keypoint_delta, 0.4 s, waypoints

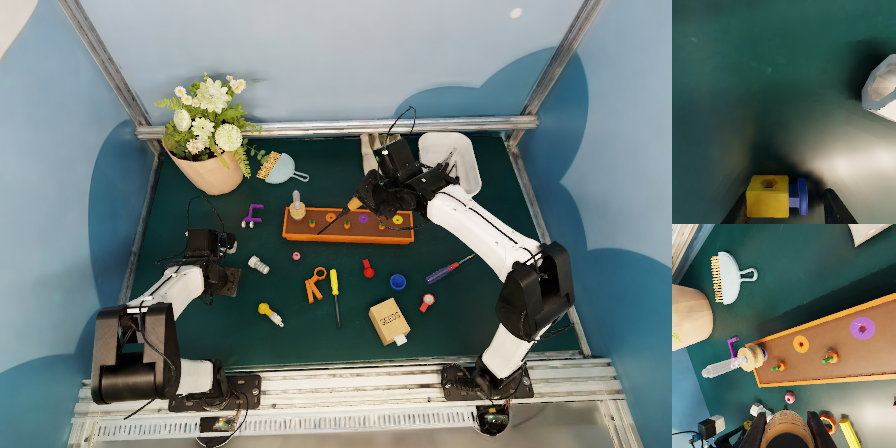R 67 738 491, -44 79 43, 73 59 -34, 26. L -277 918 344, 3 96 29, 99 1 -15, 42. Camera 935, 1 87 49, 100 -1 0

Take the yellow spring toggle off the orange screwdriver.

R500500500519516491481484509 L533435476480494535470491502
